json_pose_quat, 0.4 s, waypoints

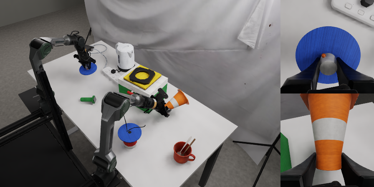R 474 -234 113, 76 -14 -63, -23 -97 -6, 43. L 334 384 138, 14 4 -99, 38 -93 2, 30. Camera -230 -798 1037, 49 55 -68, 75 -67 0
{"right": {"position": [0.474, -0.234, 0.113], "rotation": [0.024, 0.896, -0.119, 0.427], "gripper": 0.043}, "left": {"position": [0.334, 0.384, 0.138], "rotation": [0.005, -0.978, -0.193, -0.074], "gripper": 0.030}}

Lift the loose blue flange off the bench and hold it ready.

{"right": {"position": [0.521, -0.208, 0.211], "rotation": [-0.062, 0.814, -0.228, 0.531], "gripper": 0.030}, "left": {"position": [0.261, 0.405, 0.231], "rotation": [0.034, -0.935, -0.234, -0.264], "gripper": 0.018}}
